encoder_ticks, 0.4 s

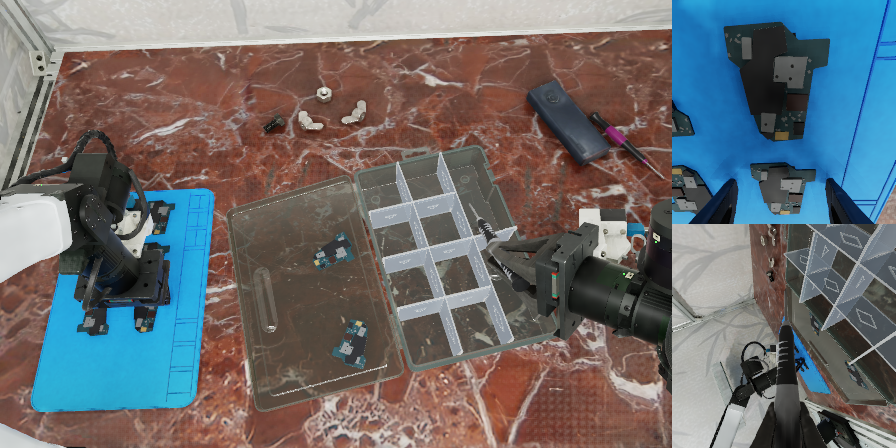R joints 13 48 29 -15 -34 85, 242 -149 187, 54 71 -46, -48 -19 -86, 13. L joints -1 96 50 -45 0 -2, 259 302 18, -1 0 -100, 3 -100 0, 59. Camera 5 -9 726, 46 6 -89, 1 -100 -6
2200,2590,2378,1877,1660,3016,13,2035,3141,2622,1540,2046,2027,59

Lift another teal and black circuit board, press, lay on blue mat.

2202,2589,2383,1903,1667,3020,0,2034,3041,2588,1544,2051,2026,60
